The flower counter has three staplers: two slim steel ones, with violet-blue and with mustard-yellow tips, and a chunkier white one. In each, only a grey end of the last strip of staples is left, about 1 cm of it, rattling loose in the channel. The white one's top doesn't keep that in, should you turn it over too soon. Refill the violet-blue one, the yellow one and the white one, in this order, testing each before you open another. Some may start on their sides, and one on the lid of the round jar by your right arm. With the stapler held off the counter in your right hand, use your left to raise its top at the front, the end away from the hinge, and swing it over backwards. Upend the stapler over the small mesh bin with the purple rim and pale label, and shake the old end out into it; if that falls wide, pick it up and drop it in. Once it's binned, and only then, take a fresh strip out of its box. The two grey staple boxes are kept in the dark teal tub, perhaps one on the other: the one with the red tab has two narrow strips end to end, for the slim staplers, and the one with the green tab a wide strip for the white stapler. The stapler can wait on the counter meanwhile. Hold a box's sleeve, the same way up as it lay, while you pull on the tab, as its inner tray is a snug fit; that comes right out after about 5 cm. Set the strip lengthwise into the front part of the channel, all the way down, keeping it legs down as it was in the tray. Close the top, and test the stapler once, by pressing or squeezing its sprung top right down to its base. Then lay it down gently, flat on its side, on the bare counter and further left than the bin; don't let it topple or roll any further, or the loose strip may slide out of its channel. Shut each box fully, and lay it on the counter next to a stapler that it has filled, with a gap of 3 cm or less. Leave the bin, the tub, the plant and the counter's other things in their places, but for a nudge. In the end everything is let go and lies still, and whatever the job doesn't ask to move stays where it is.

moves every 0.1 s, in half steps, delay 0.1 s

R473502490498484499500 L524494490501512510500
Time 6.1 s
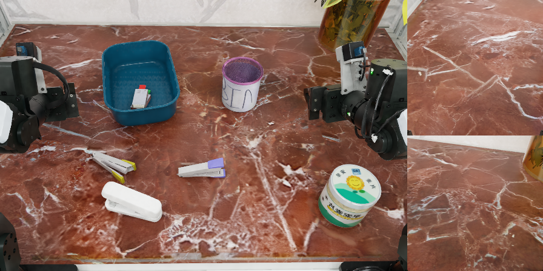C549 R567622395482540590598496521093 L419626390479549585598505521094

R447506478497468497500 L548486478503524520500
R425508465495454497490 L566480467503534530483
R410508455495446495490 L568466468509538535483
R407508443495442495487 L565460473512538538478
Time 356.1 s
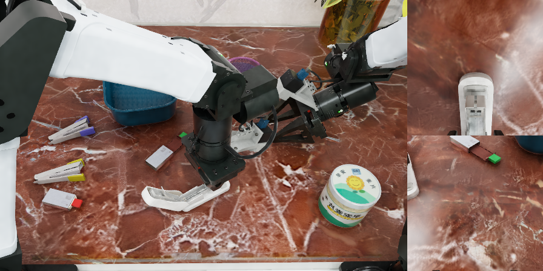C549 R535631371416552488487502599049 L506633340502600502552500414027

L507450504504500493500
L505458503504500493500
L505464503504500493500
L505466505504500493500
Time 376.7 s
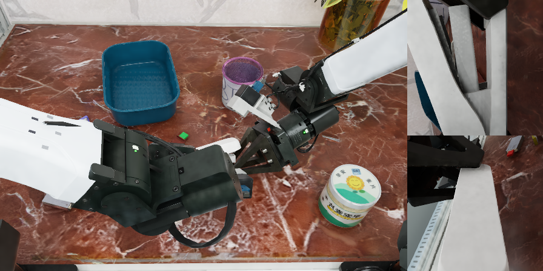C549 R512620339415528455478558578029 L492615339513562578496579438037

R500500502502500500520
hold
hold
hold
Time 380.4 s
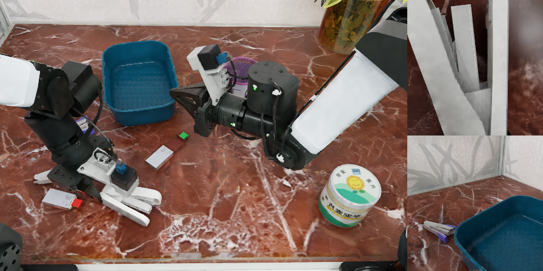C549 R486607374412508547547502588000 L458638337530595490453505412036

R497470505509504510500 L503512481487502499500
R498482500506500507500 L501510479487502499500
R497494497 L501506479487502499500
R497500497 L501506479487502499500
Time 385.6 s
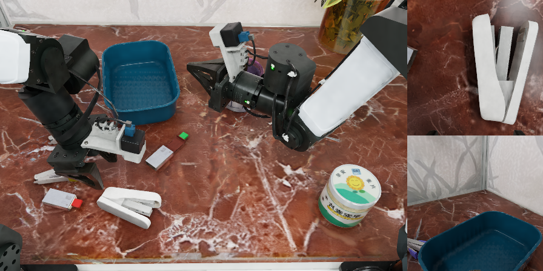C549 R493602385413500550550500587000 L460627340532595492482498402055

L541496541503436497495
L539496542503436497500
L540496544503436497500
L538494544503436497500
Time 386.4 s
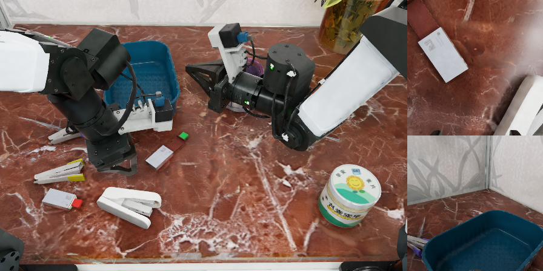C549 R493602385413501549549501587000 L469627347529595509536498407050

L524502537505452497500
L521502536506454499500
L521504534506452499500
L520504532505458497500
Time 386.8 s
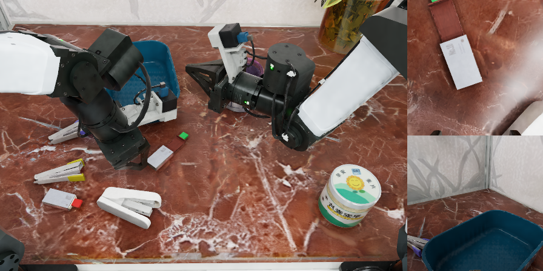C549 R493602385413501549549501587000 L472627350525596515556499417050

L520508530505454497500
L518510531507448496500
L517508527508460498500
L512504524507472496500
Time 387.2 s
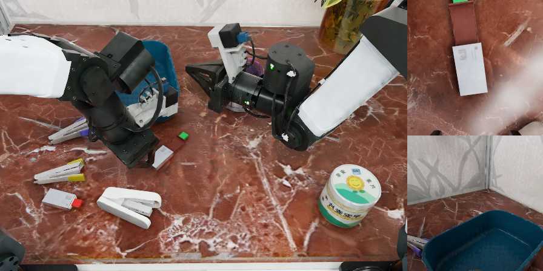C549 R493602385413501549549501587000 L474628351520596520573499431050

L510502522507482496500
L511502520507490496500
L511502518508492498500
L510502516508496498500
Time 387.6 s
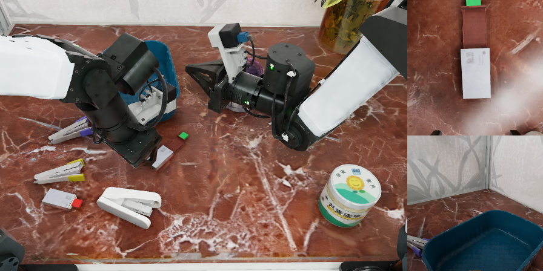C549 R493602385413501549549501587000 L474628352520596522577499436050

L509504512506496499500
L506502509
L503502503
hold
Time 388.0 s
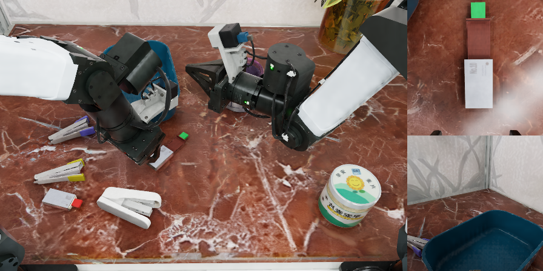C549 R493602385413501549549501587000 L475629354520595525578500437050

hold
L497502497
L497502497
L497502497
L497502497
L497502497
L497502497
L497502497
R500498500500500500508 L504524501
L512546505
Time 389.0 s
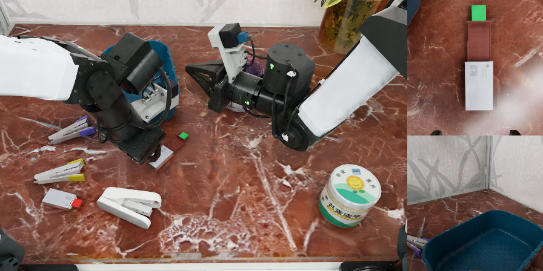C549 R493602385413501549549501587000 L475629354520595526578500438050

L517560510
L518560514
L519540520
L517524520507498494500
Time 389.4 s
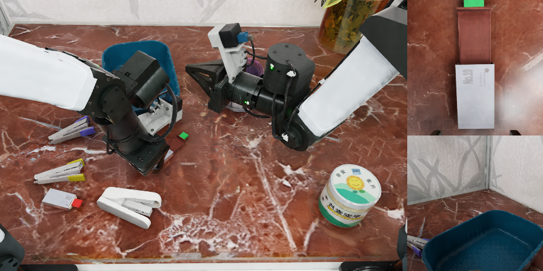C549 R493602385413501549549501587000 L476638354518596522578500437050

L515510517505498495500
L511504512
L506504507
L505502505
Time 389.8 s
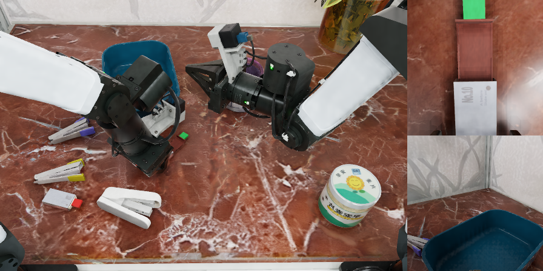C549 R493602385413501549549501587000 L478640356519595524578500437050

L505502503
L503502503
hold
hold
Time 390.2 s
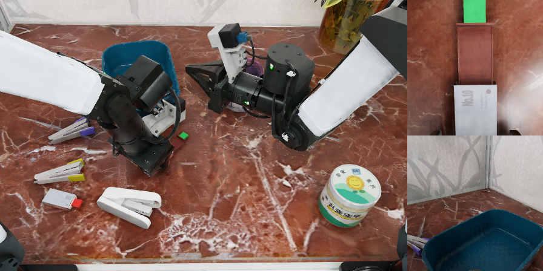C549 R493602385413501549549501587000 L478640356519595524578500437050

L502500500502500500495
L502500500500500500495
L500500500500500500495
L500500498500500500495
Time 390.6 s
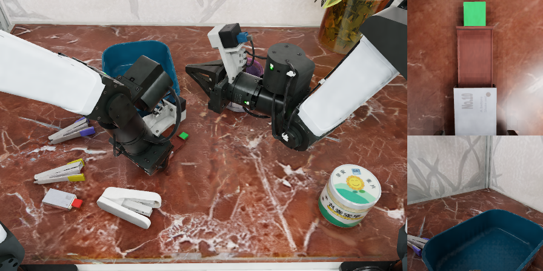C549 R493602385413501549549501587000 L478640357520595525578500438045

L500500498500500500495
L500500498500500500495
L500500498500500500495
L500500498500500500495
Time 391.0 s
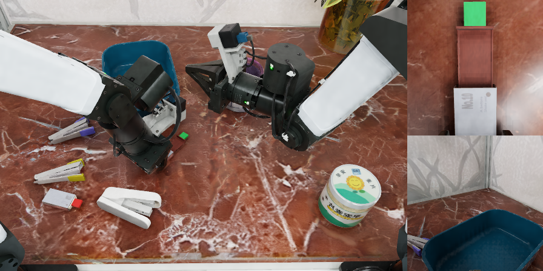C549 R493602385413501549549501587000 L478640357520595525578500438038

L500500498500500500495
L500500500500500500495
L500498500500500500495
L500498500500500500495
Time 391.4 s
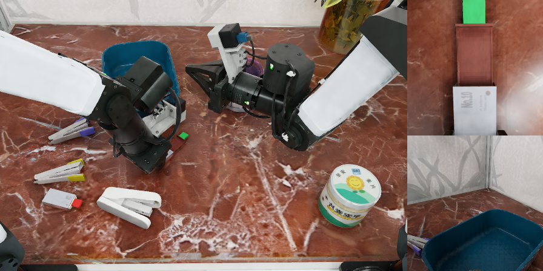C549 R493602385413501549549501587000 L478641356520595525578500438031

L500498500500500500495
L500498500500500500495
L500498500500500500508
L500474500
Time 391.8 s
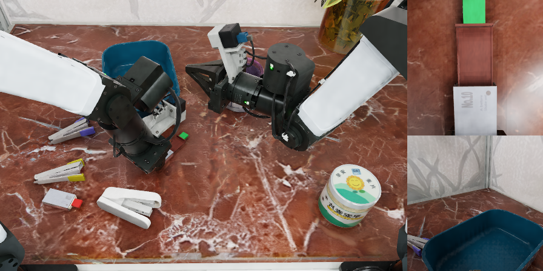C549 R493602385413501549549501587000 L478641356520595525578500438030

L500448500
L495420497
L495398497
L490396492
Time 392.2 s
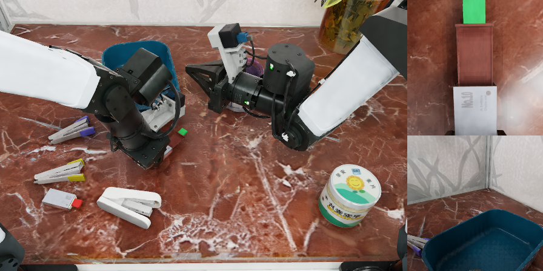C549 R493602385413501549549501587000 L478634356520595525578500438030

R490498486 L476404479
R481498472 L470412470
R474500461 L467420467495500505500
R479504466 L473438476
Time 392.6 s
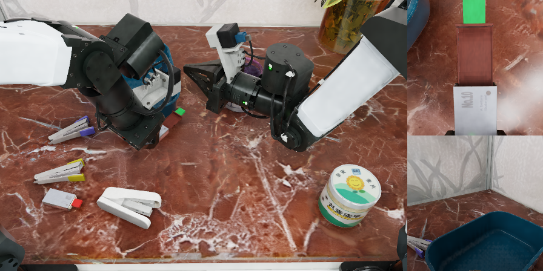C549 R491601383412500548548500588000 L476620354521594526578500438030

R489512474 L476448479
R495514481497506497500 L477454483
R495512481498506499500 L480452486
R495510479 L483450492
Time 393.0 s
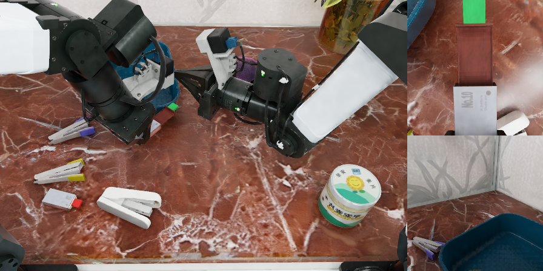C549 R487601379412500547547500588000 L474613351519595524578500438030

R498512482 L486456495
R499512486 L486462495
R499508488 L487466497
R499506488 L487466499
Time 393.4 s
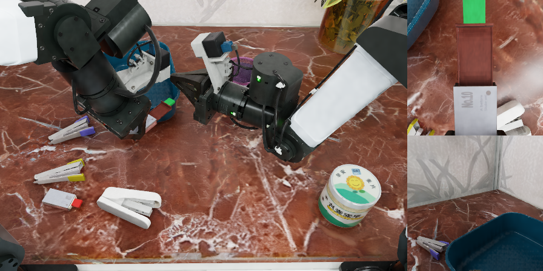C549 R486601377412501547547500588000 L472609349519595524578500438030

R500506485 L488464501
R500506485 L490464501
R501508487 L492470502
R504508491 L495476503
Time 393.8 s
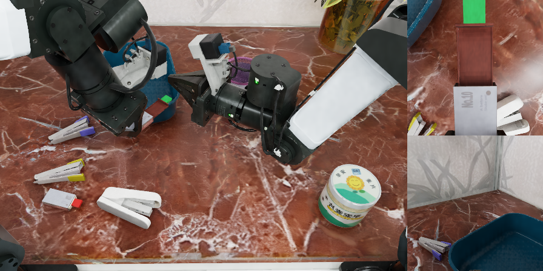C549 R485601376412501548548500588000 L471606349519595524579500438030

R504508493 L495480503
R504508493 L495480505
R504508493 L498480507
R503506495 L498480507505502497500
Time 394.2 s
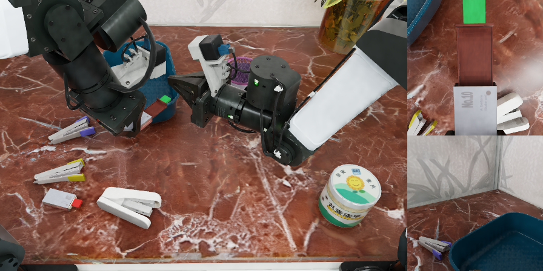C549 R485602375412501548548500588000 L471606348518596523579500438030

L498482507505502497500
L499490502
L500496500
hold
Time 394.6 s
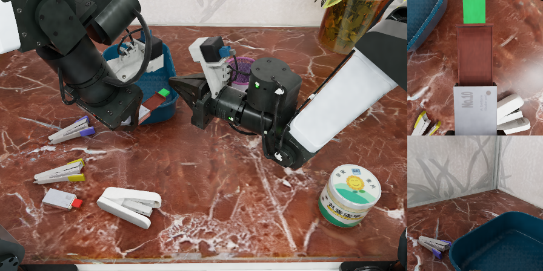C549 R485602375413501549549500587000 L470603349520595526578501438030

R500504498
R500504498
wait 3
L509504510
L517506518
L523506527
L529508532
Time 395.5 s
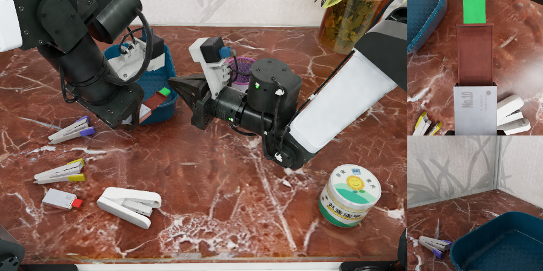C549 R485602375413501549549500587000 L471603350519595525578501437030

L528506530
L526504529
L523504525
L519502520
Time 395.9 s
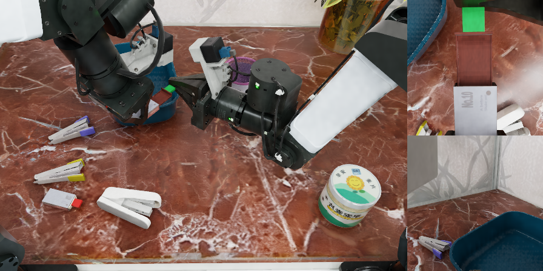C549 R485602375413501549549500587000 L474604354519595525578501437030

L519504518
L519504518
L522504521
L522504521
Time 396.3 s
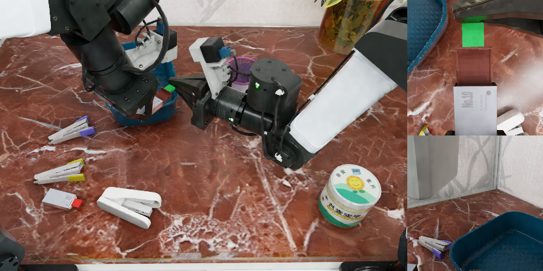C549 R485602375413501549549500587000 L476604356519595525578501437030

L518504516
L513504511
L510504508
L510504508
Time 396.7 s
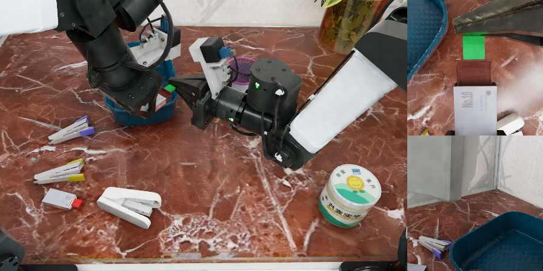C549 R485602375413501549549500587000 L477604357519595525578501437030

L512504507
L510504508
L508502506
L505500503
hold
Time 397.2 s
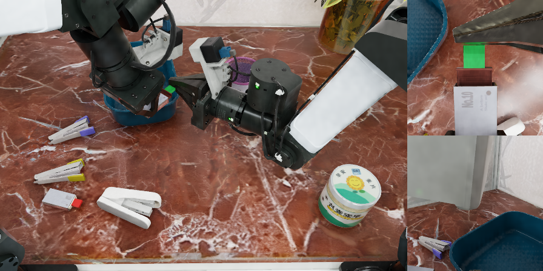C549 R485602375413501549549500587000 L477604358519595525578501437030

hold
hold
hold
hold
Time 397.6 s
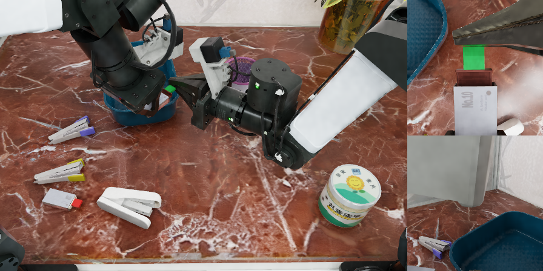C549 R485602375413501549549500587000 L478604358520595525578501438030

hold
L500500500
L502500501
L503502503
L505502505
L503502505
L504500507
L501500506
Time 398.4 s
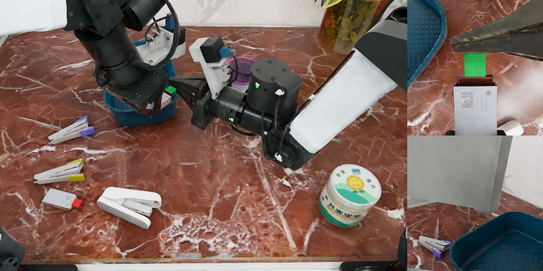C549 R485602375413501549549500587000 L479604359520595525578500438030

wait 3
L498500500
L500500502
hold
hold
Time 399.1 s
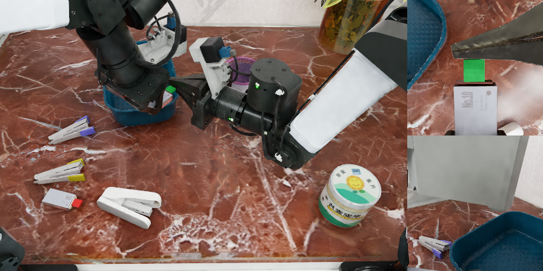C549 R485602375413501549549500587000 L479604360520595525578500438030

hold
hold
R516502504
R531500507
R544500510
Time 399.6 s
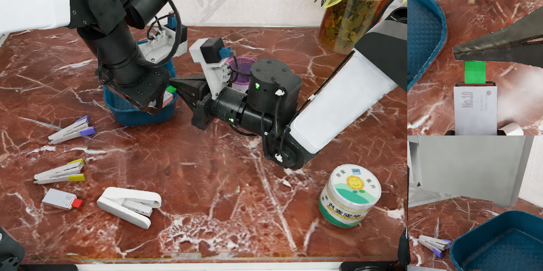C549 R486603374413502549549501587000 L479604360520595525578500438030

R551488514
R557474490507500504540 L487502483498510500500
R561462464510498508540 L475502465498520500500
R549456459511498510524 L471502460498524500500
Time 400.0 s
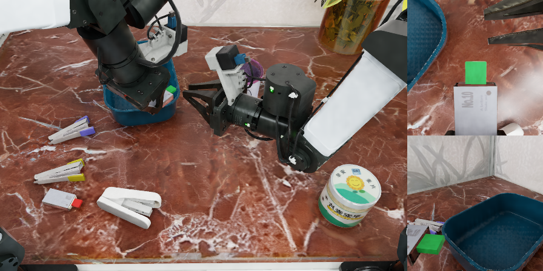C549 R496608373413508549550503587039 L479604359520595525576501436030

R548454455513498509511 L465504451498532500500
R552456452513500509510 L465504449498538500500
R547460457513500509505 L469510450496536501500
R528460479513500509500 L467514442496542501500
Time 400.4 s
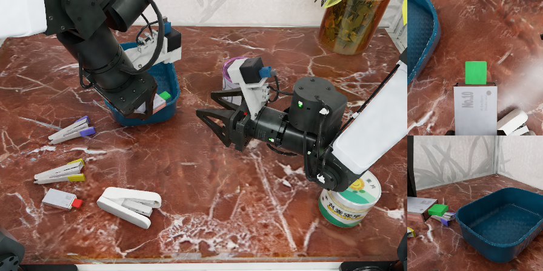C549 R502606365413507548548503588050 L475603355524594524568501427030

R510464499511502510500 L465514435496548499500
R506468507510502508500 L460520423496554499500
R506470507510502506500 L461520417496558499500
R506472507510502506500 L462526415496562499500
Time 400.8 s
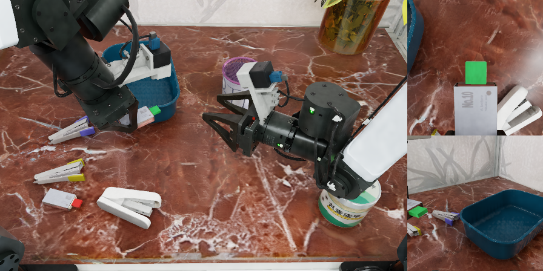C549 R504605362412505548548502588050 L469604347529594518550501413030

R507472504508502506500 L463530412496562499500
R505476505508502506500 L463536412494562500500
R502482501505502505500 L465540412493562498500
R502492501 L467546418493562498500
